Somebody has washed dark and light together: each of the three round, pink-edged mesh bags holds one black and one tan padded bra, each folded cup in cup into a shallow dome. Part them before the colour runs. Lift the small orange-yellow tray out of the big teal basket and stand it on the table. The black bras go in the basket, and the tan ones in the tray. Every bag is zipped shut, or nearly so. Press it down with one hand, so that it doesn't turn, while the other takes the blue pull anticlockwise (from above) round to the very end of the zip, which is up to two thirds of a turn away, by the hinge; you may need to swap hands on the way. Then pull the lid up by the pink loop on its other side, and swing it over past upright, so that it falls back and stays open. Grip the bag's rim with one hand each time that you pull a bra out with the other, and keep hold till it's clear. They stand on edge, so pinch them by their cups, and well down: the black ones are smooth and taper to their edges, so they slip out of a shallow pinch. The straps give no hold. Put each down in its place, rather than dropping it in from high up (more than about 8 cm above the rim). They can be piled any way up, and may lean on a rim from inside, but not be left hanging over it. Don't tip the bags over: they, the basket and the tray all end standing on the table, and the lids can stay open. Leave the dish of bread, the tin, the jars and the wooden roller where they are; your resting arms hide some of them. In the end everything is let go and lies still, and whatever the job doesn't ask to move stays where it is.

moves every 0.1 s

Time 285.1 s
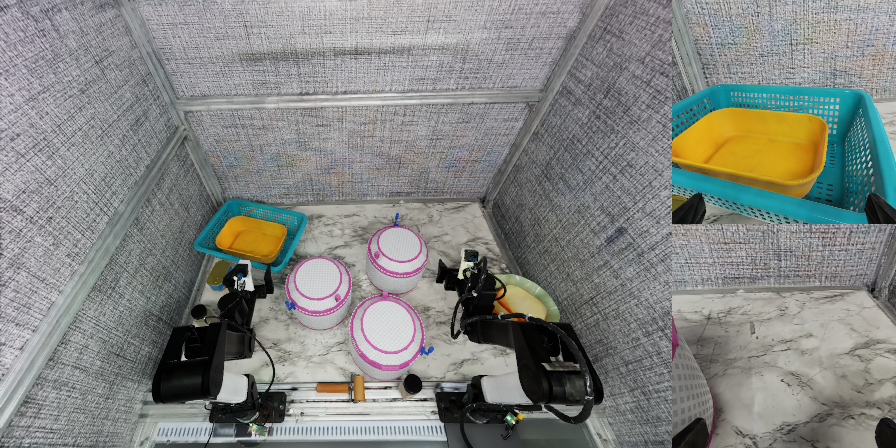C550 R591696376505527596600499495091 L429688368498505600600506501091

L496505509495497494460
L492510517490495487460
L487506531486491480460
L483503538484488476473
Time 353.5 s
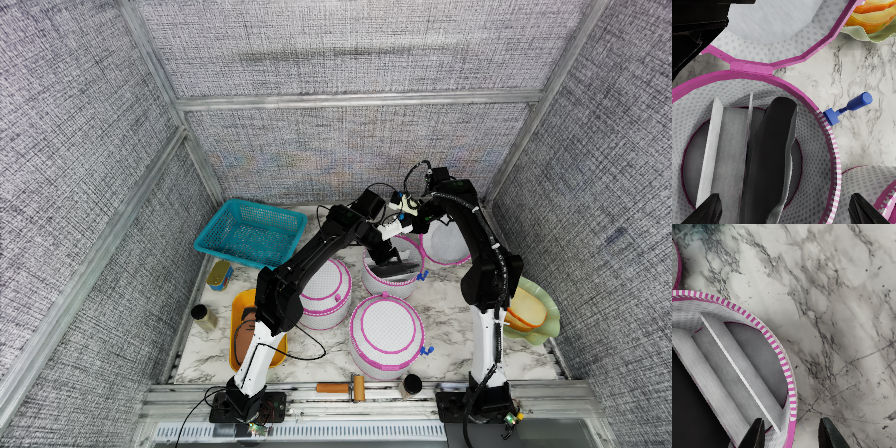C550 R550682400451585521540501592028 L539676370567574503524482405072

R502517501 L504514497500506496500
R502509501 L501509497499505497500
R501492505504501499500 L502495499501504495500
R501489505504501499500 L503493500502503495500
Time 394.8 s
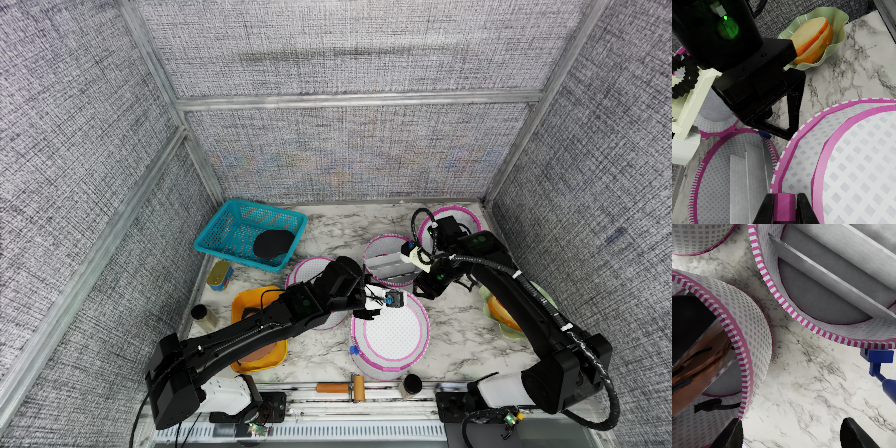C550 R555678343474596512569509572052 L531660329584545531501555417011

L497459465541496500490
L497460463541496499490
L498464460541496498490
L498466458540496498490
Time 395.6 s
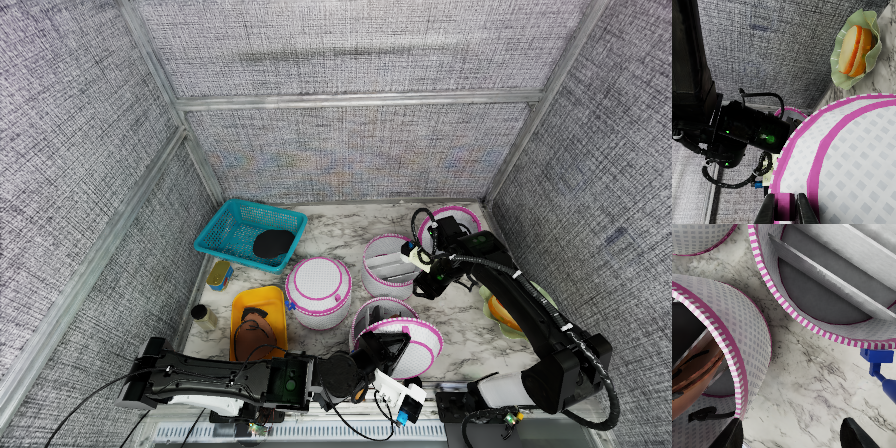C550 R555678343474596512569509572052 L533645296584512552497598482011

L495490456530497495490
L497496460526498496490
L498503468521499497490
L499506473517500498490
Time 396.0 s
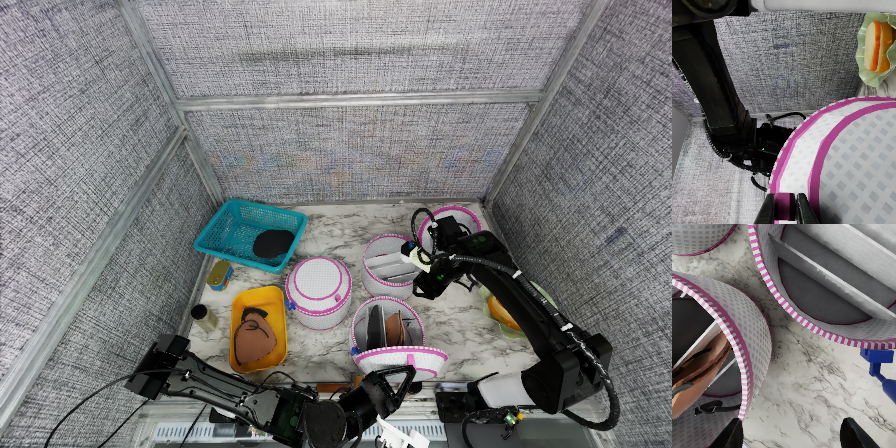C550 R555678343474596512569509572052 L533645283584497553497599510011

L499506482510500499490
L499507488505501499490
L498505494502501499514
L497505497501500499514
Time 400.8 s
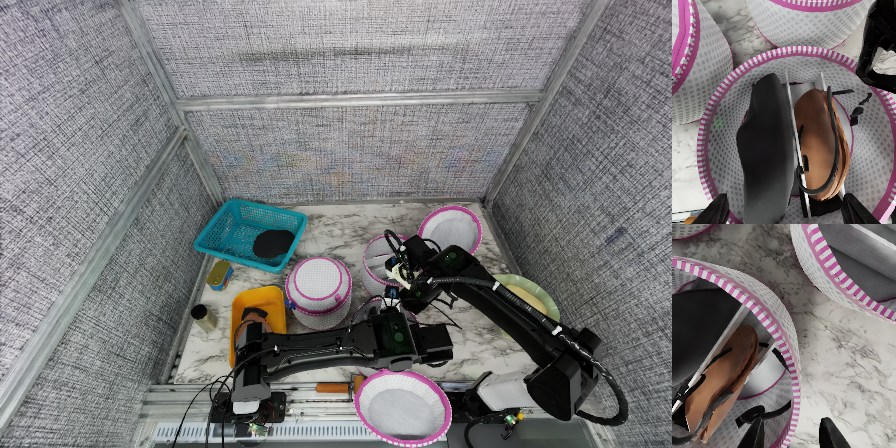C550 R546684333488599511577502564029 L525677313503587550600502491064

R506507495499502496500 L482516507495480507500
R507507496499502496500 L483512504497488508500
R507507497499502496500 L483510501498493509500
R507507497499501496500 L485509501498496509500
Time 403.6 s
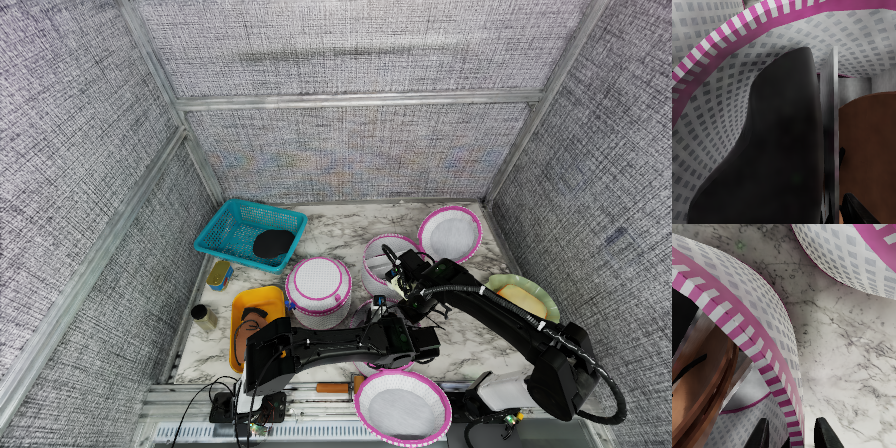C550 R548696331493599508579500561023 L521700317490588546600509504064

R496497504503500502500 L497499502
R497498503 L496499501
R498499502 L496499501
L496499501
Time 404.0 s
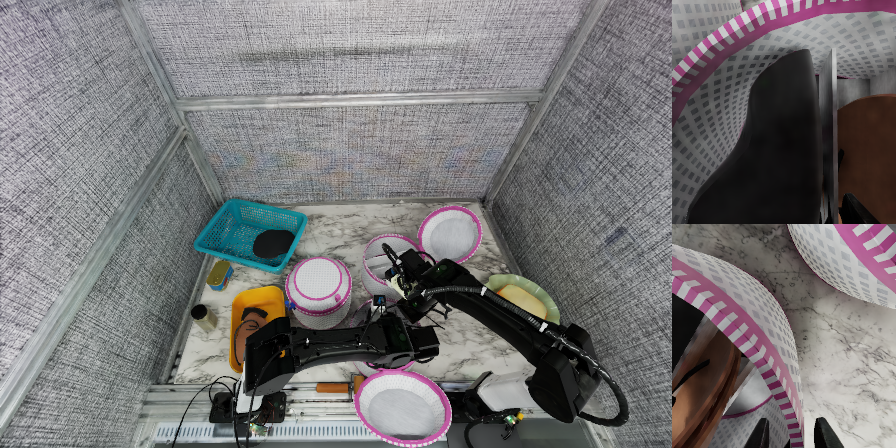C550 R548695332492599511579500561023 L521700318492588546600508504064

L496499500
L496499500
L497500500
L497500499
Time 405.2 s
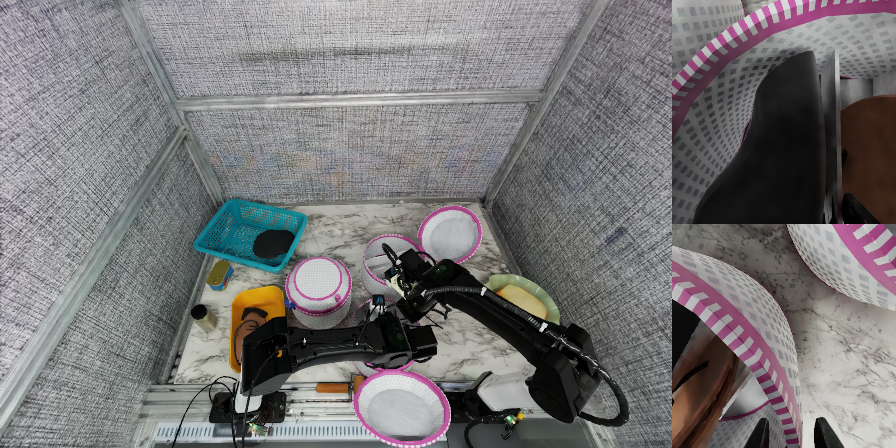C550 R548696332492599511579499561016 L520700318491588546600508503055

R500500500500500500477 L499500500500499501460
R500500499499500500493 L501497500501499500460
R500499498498500500494 L498497500500499501465
R500499498498500500494 L498497501500499501465
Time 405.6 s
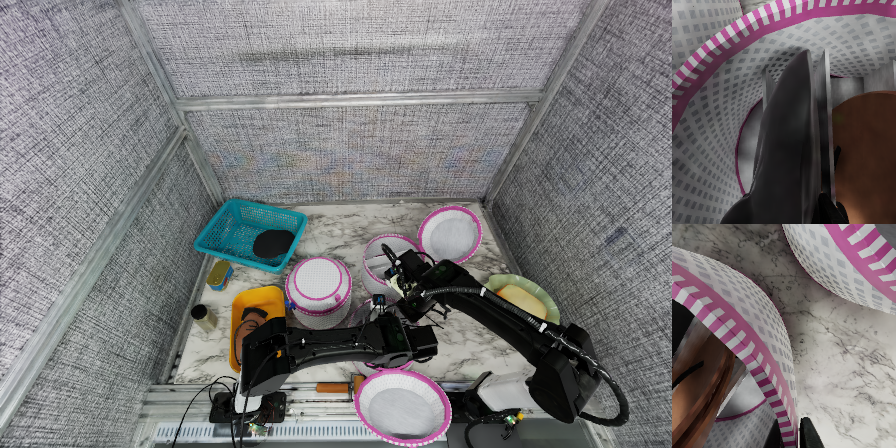C550 R548696332492599512579498561007 L521699318492588546600507502035

R500499498498500500494 L498497501500499501465
R500499498 L498497500
R500499498 L498497501
R500499498 L499497501
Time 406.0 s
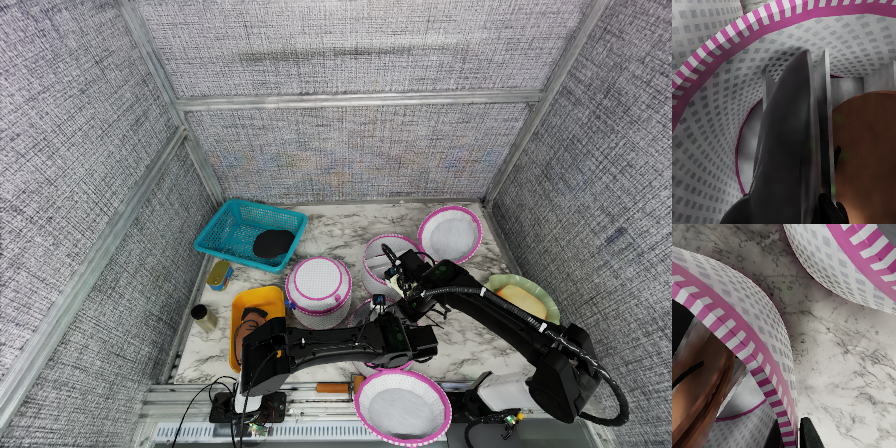C550 R547696332492599512579499562007 L520699317492588546600508502035

L499498501
hold
hold
hold
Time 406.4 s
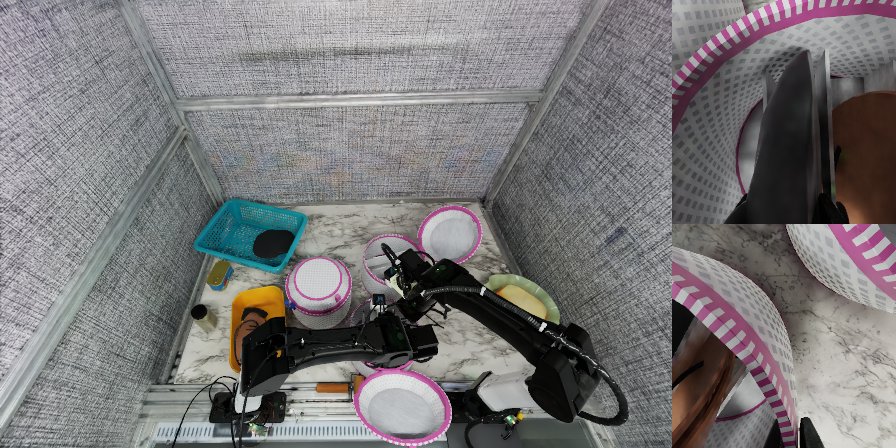C550 R547695332492599511579499562007 L520698317492589546600508502035

hold
hold
hold
hold
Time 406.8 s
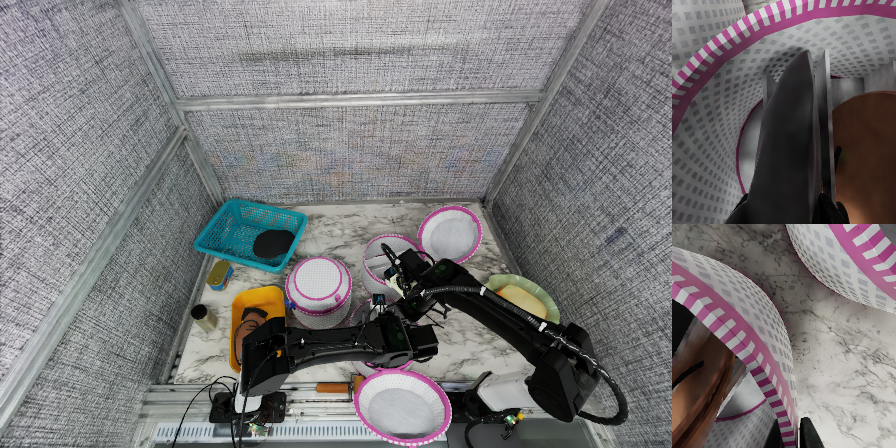C550 R547695332492599511579499562007 L520698317492589546600508502035

hold
hold
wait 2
L501493499
L501485497499500500490
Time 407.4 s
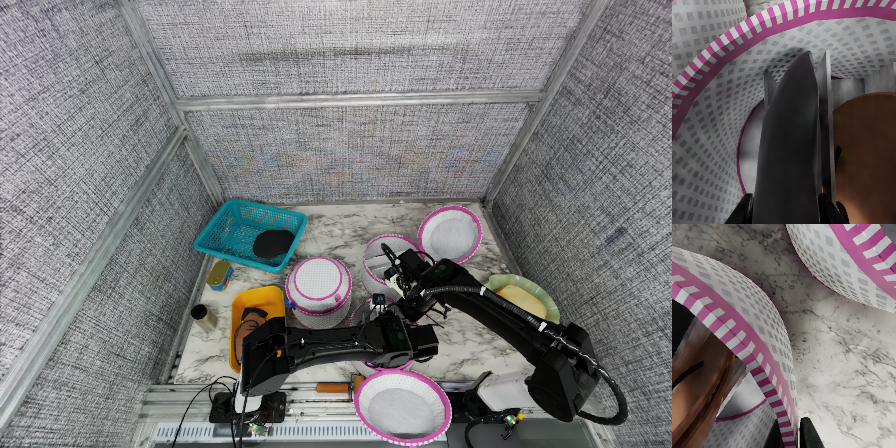C550 R547695332492599511579500562007 L521697317492589546600507504032

L503467496499501499490
L503453494498503500472
R498499505503500501495 L507438493499506495472
R497499507503500502495 L511429491500508490472
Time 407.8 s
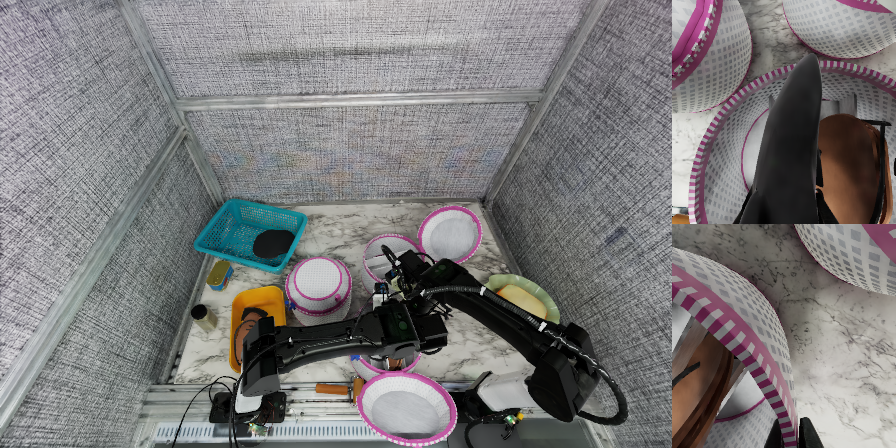C550 R548696330494599508579500562007 L523681318496588547600502505028

R497499507503500502495 L509427496501508484490
R496499506503500502495 L507424500501508478490
R496499506503500502495 L494432513503503477490
R496499505503500502495 L482438525504497478490
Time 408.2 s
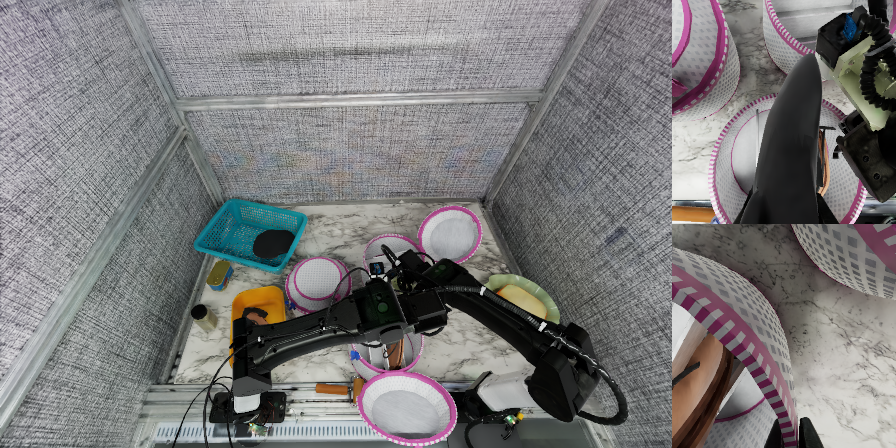C550 R548696331494599509578499562007 L521661321509586550599485507028

R497499504 L470449538506491480490
R498500502 L465457547507487481490
L461465553509483483490
L460470557511481484490
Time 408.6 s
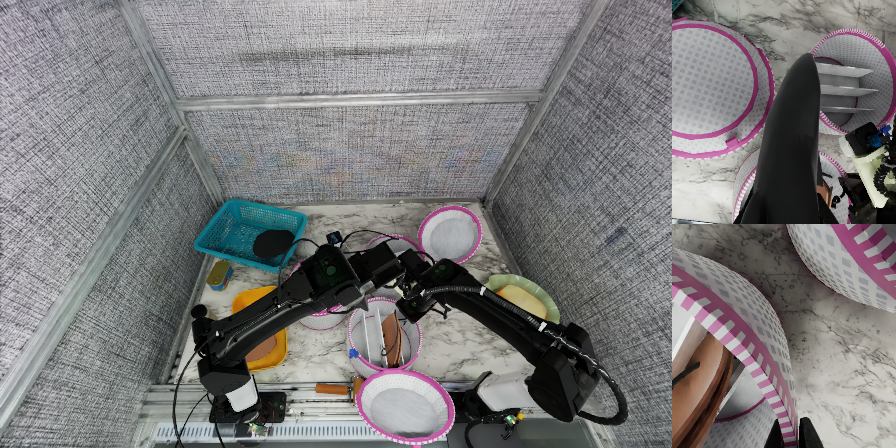C550 R547695332492599511578499562007 L506651335508583555593474526028

L460475559514480486490
R501500498 L460478561515479487490
R501500498 L458480563516479489490
R501500498 L457480564517479490490
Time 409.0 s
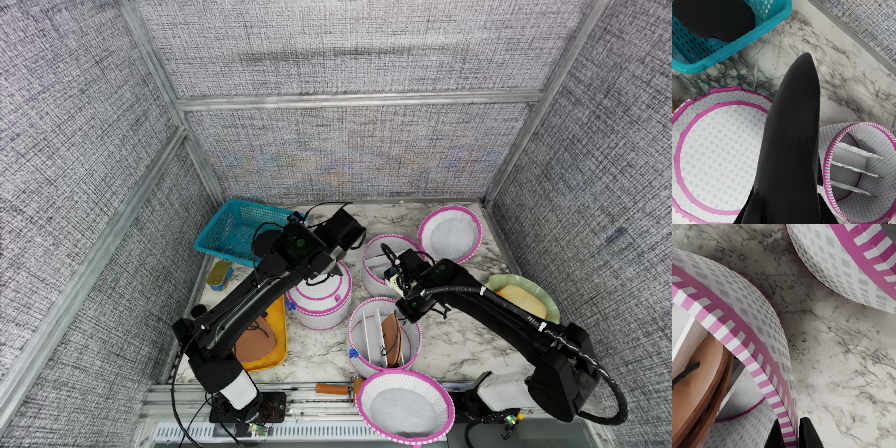C550 R547695332492599511578499562007 L483649356492578562578466552028

L456484564517479493490
L455487564517480495490
L455493565516481497490
L455502567514482499490
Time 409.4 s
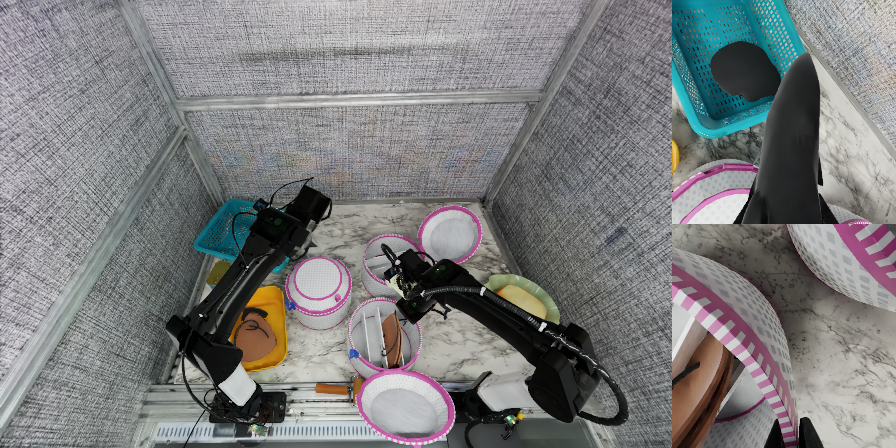C550 R547696332492599511578499562007 L462649373474572565559459569028

L456509567512484501490
L455511566512485502490
L454513564512486502490
L453514564512487502490
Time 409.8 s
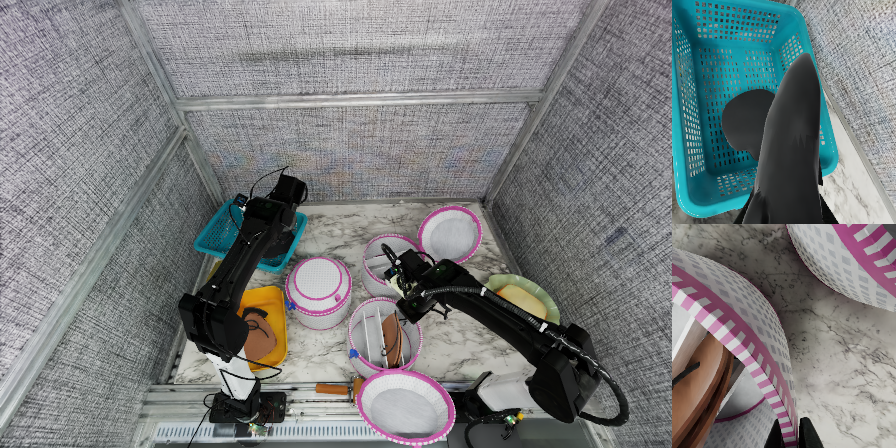C550 R547695332492599511578499562007 L442657389457569558542459581028

R500500500 L452516563512489503490
R499500500 L452517564513490503490
R497500501500500501495 L454518563514491503490
R495500502500500502495 L455519562515492503490
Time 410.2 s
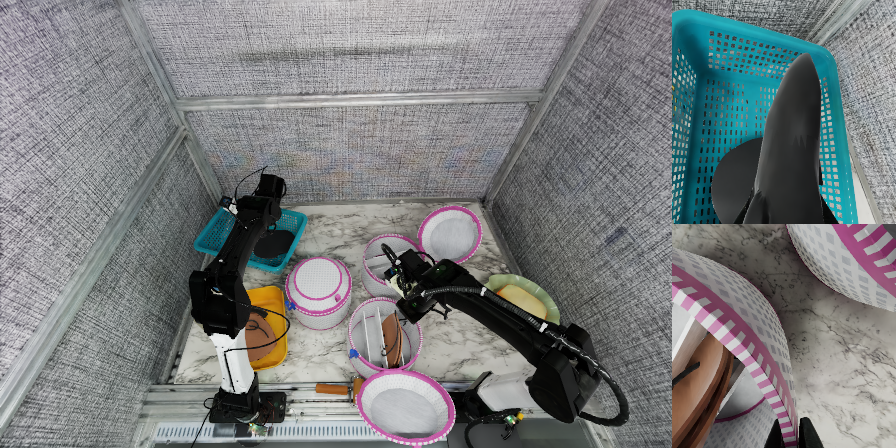C550 R547695332492599511578499562007 L421671403444567549527459587028

R494500504501500503523 L462523557515495503490
R492500505501499504523 L468526552515497503490
R492500504501499503517 L483527542514500503490
R494500504 L495532534512503503490
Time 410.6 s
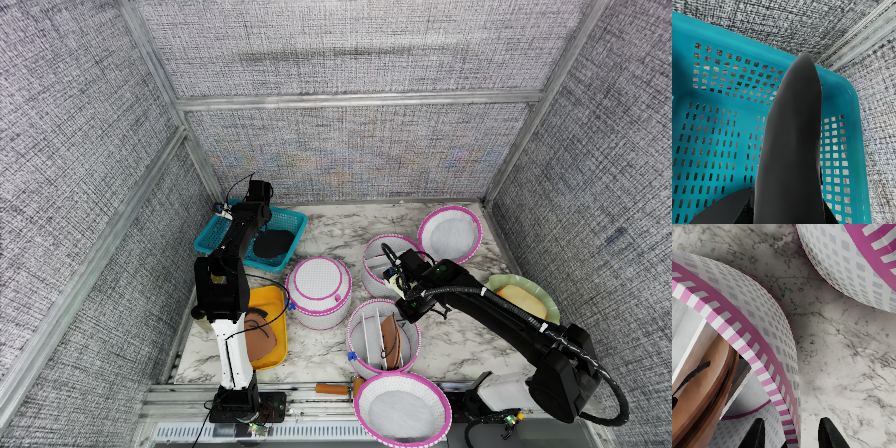C550 R546695331489599510578502562028 L408685412439564546519455587028

R498490502500500500500 L504531524509505503490
R502479500499500498500 L507527519507505502490
R501459503501500499500 L508513517507506502490
R500447504 L508502517507506502490
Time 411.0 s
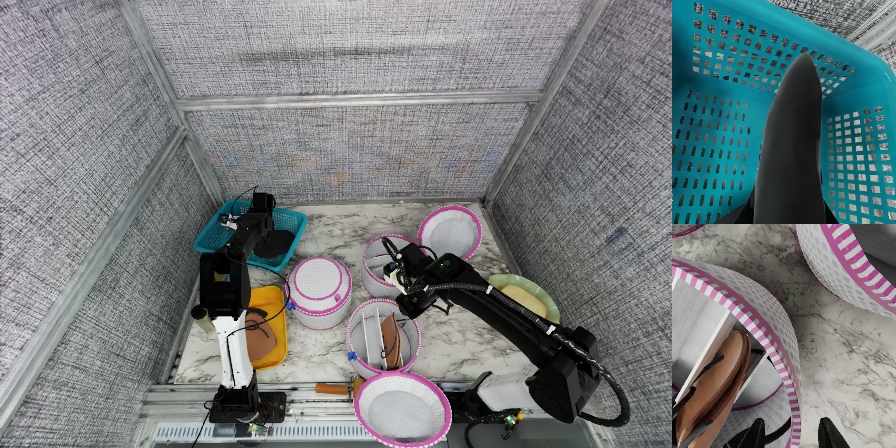C550 R545687332487598512578503562028 L408697412439565545519457588028

R501458504501500499500 L508494517508506502490
R502476502500500498500 L508492517507506502490
R504498499497500496500 L508492516506506502529
R504504499497500496500 L508492515506506502529
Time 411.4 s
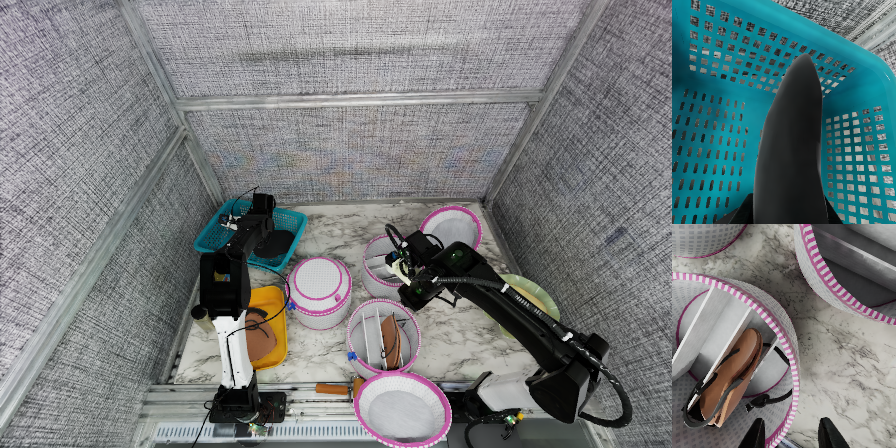C550 R544677333485598514578504562028 L408697412438564546519455587043

R502504502499500497500 L508492515506506502524
R500503504 L508492515506505502500
R500503505 L508492513505505502500
R500503505 L506493511505504501500
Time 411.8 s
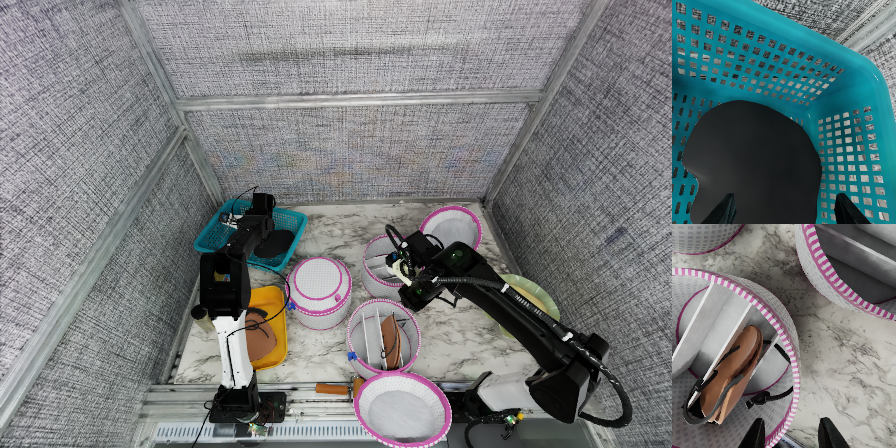C550 R544677332485598513578504562028 L408696414439562549522454586055

R501503505 L504495508504502501500
R501503504 L504497505503502500500
R501501503 L504498503
R500499502 L503499501
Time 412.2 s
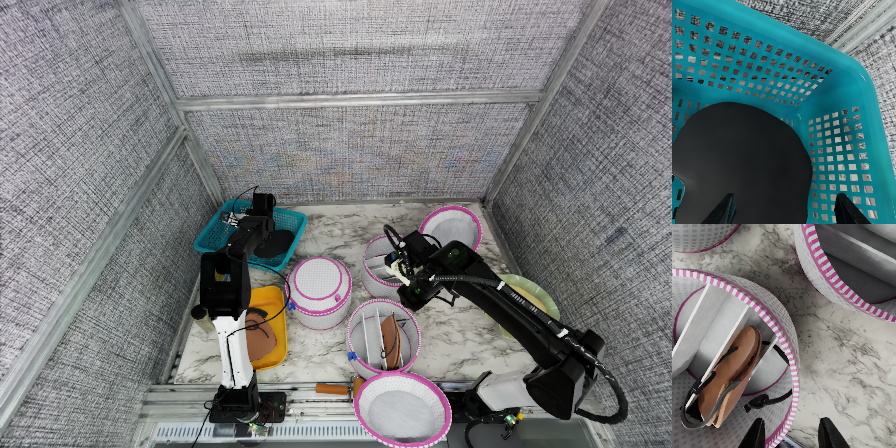C550 R544678333486598512578503562028 L408696416439560551524452584055

R500499502 L502499500
hold
hold
hold
L507493493499499499500
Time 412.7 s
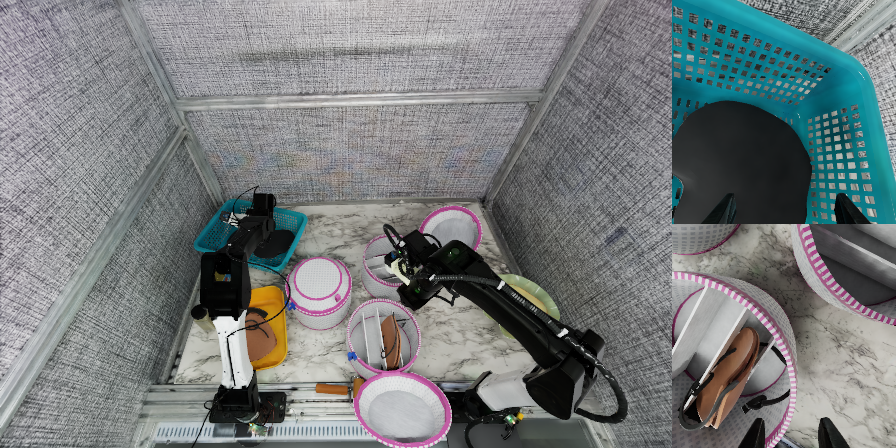C550 R544678333487598513578503562028 L409696416439560552524452584055

R500500500 L512487486498498500500
R498500499499498501500 L524475475497499500500
R497500498499496502500 L531461467498499501500
R491499498497488505500 L538451455496502502506
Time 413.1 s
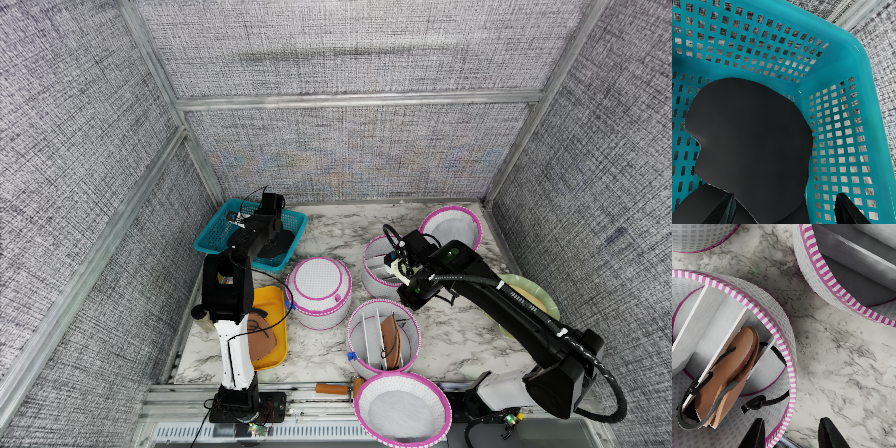C550 R544678333486598512576503564028 L419691411442563552527455585057

R485498497496482507500 L542451447494505503506
R478498498494475511500 L544462439490509505500
R475498497492471513500 L544472435487511506500
R473498496491469517500 L544480432485514507500
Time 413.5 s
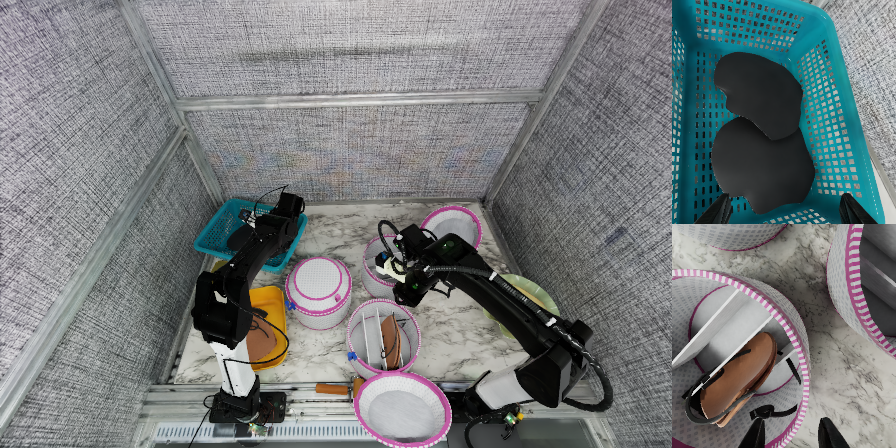C550 R539678335477597504560511579028 L438679396448565556540461583061

R471497495491468519500 L543482432484516508500
R470497494490468522500 L541484431485519509500
R469496494490469524500 L541484431485521509500
R470496495490471526500 L540486430486525510500
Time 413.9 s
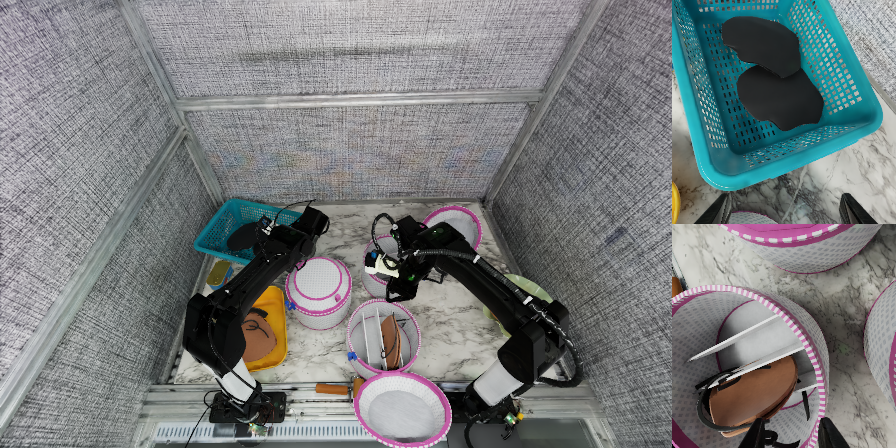C550 R532679337462592487533527591028 L457673376459569559561473574061

R471496494490473527500 L540487431486528511500
R471496495490476527500 L540489431487531511500
R472496496490477527500 L540490432487532511500
R473497497492478526500 L540491432488535511500
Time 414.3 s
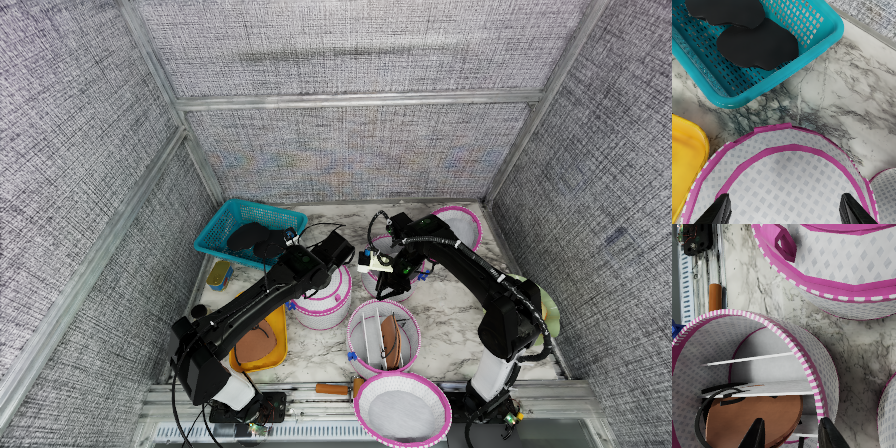C550 R524681339449580469504538593028 L475668356476573564585484550061

R475498497495479525500 L540493432489536512500
R478500495499477521500 L539495433490538512500
R480501494503475518500 L540496434491539512500
R481503489509471513500 L540498436492539511500
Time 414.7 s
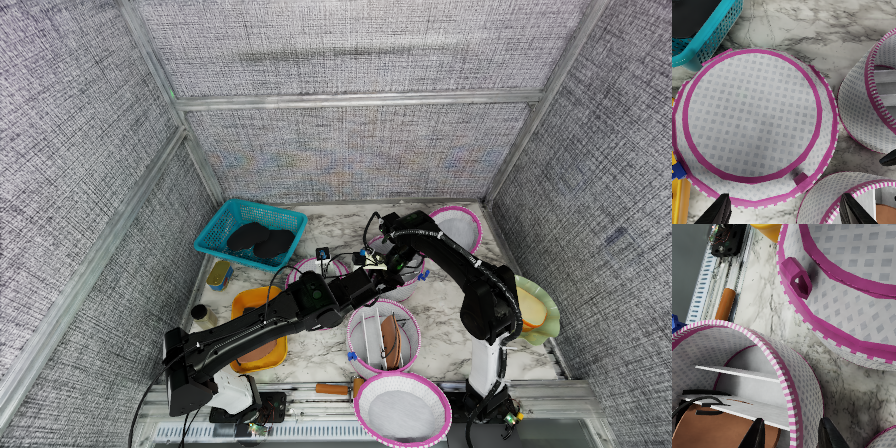C550 R519684342444572459477533591028 L493667335498577564599495510061

R482506483513467510500 L541498437493539511500
R483506474516464506500 L538500444493534510500
R486506473519463503500 L536502450494531509500
R491505475518466500500 L530507461495525510500
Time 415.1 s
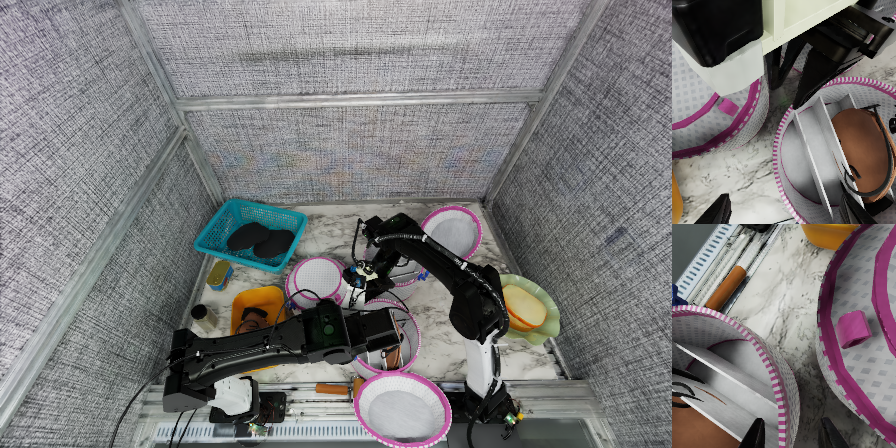C550 R512685337454577456444512582028 L507667316515581557596502472061

R493504477517469499500 L525511466495521510500
R495502480513474499500 L520509474496516508500
R497502481510478498500 L517506478497513506500
R500500485505486498500 L510502487498508504500
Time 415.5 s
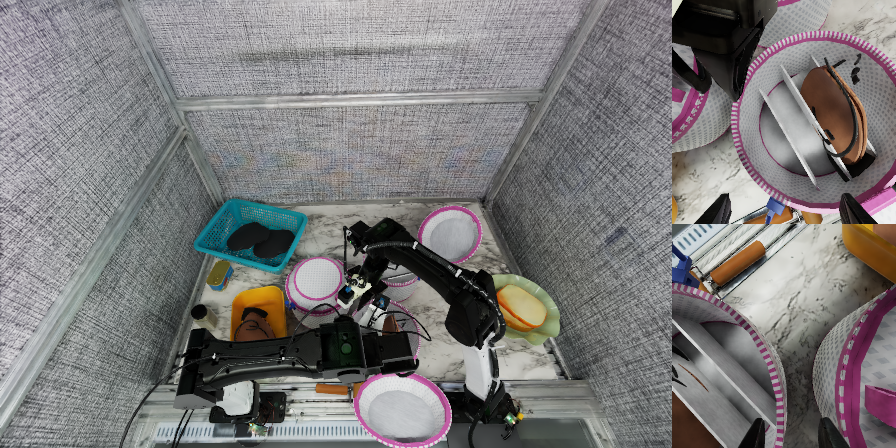C550 R508686333464584460424498565028 L515671307519584550589507455061

R503500489501492498500 L505500494499504503500
R505500491498497498500 L502498499
R505499492497499498500 L501497501
R505499491496500498500 L500497501
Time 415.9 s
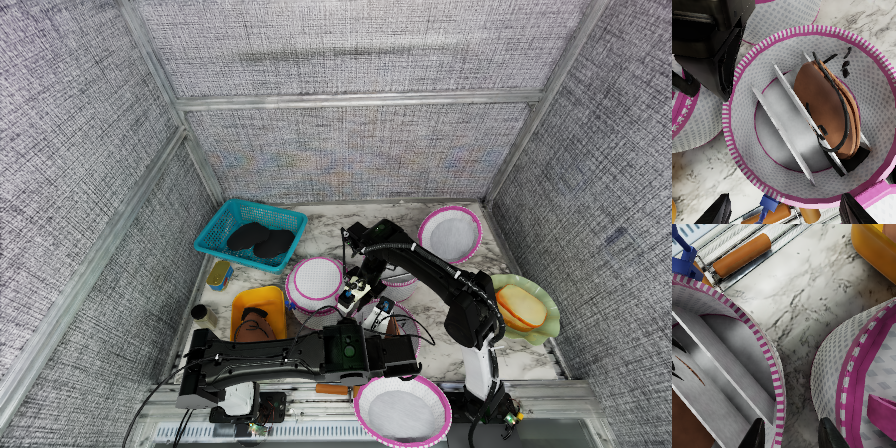C550 R508686333466585461421497561028 L516671306520585550588508453061

R504499491496500498500 L499498501
R504499492496500498500
R503499493497500499500
R501499494
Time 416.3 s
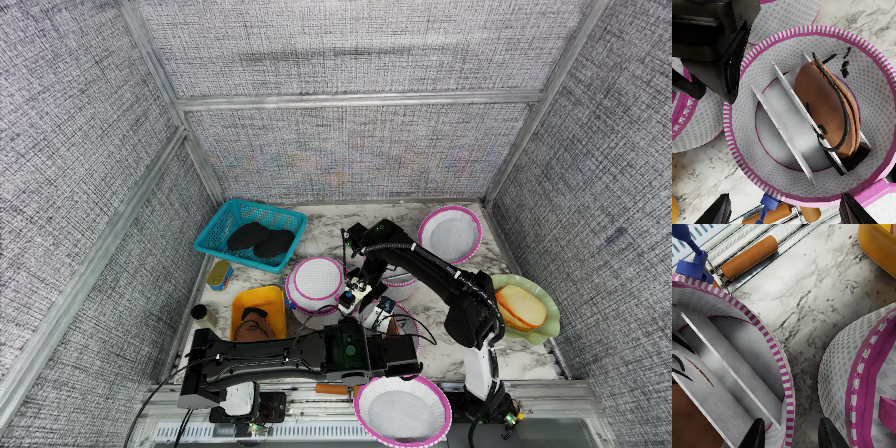C550 R509686332467585459421499561028 L516671306519585549588508452061

R500499496
R500499497
R499499497
R499499498
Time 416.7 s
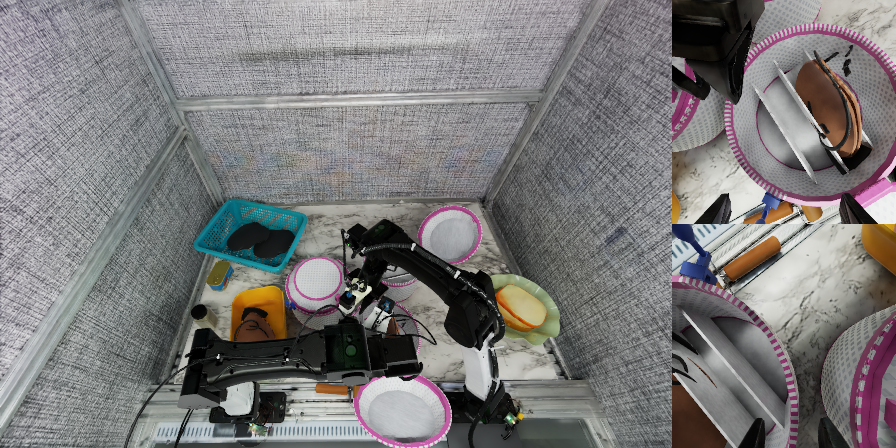C550 R510686331468585458421501561028 L515671306518585549587509452061

R499499498
R499498500
R499498500
R499497501
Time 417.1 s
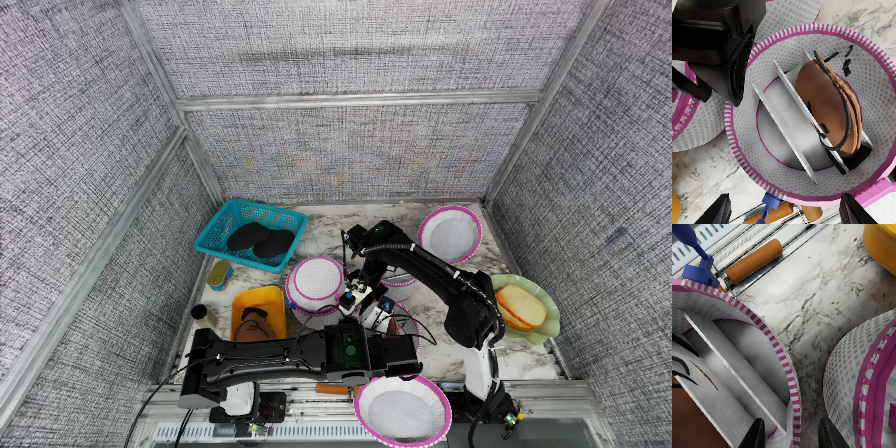C550 R510686331468584457421501561028 L515671306518585549587509452061

R499498501
R499498501
R499498501
R499498501
R499498501
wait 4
R497512503502501501500
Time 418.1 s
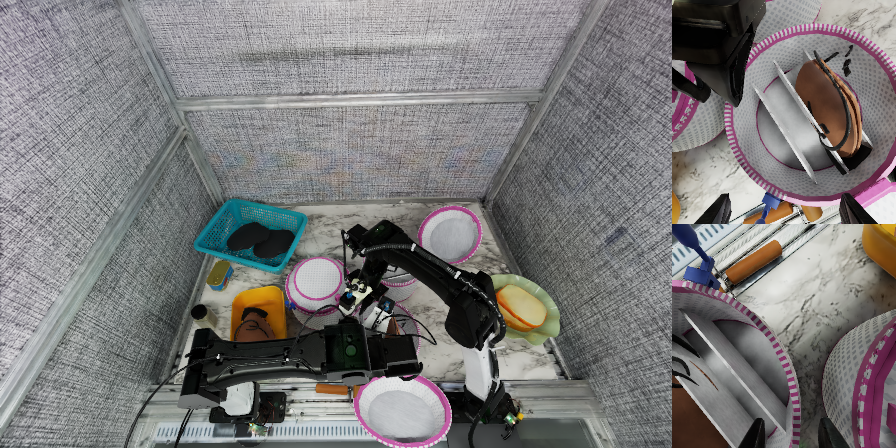C550 R509686331467585458421500561028 L515671306518585549587509452061

R494524504503501502500
R496530501502502500500
R497529500500501500500
R498519501
